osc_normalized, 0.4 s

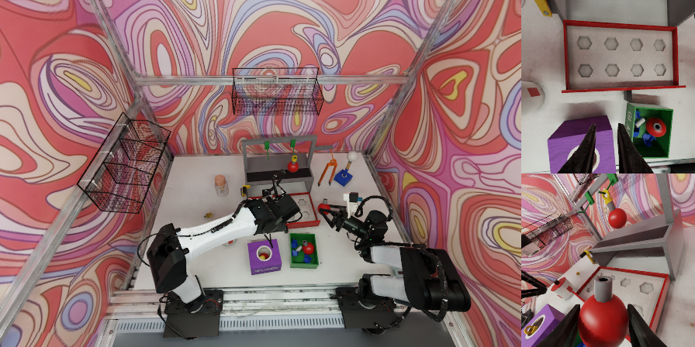R 287 -190 153, 66 75 -9, 61 -60 -51, 50. L 228 26 163, 45 -11 -89, 3 -99 14, 25. Camera -140 69 891, 64 -1 -77, -2 -100 -1

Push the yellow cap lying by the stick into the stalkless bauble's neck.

[0.000, 0.000, 0.000, 0.000, 0.000, 0.000, 0.01, 0.143, 0.290, -0.004, -0.064, 0.139, 0.439, 0.49]
